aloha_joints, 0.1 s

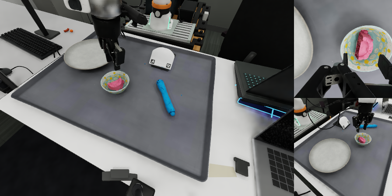R joints -7 21 13 -112 -15 134 41, 626 41 123, 5 -8 -100, 45 89 -5, 55. Camera 900 303 421, -51 -22 -83, -42 91 2
[-0.130, 0.360, 0.234, -1.951, -0.254, 2.346, 0.710, 0.62]

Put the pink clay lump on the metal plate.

[-0.134, 0.451, 0.234, -1.852, -0.203, 2.290, 0.729, 0.62]
